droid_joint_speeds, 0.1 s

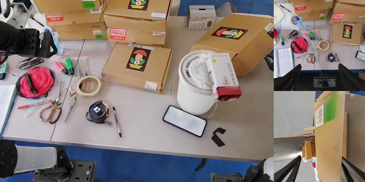R joints -27 111 66 14 -51 61, 493 -408 158, 84 45 -31, -24 -21 -95, 94. L joints 13 77 98 -83 6 12, 278 344 322, 48 0 -88, -1 -100 0, 95. Camera -75 0 718, 51 10 -86, 10 -99 -6

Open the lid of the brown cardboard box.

[0.07, -0.12, 0.21, 0.01, 0.03, 0.35, 0.00, 0.00, 0.00, 0.00, 0.00, 0.00, 0.00, 0.00]
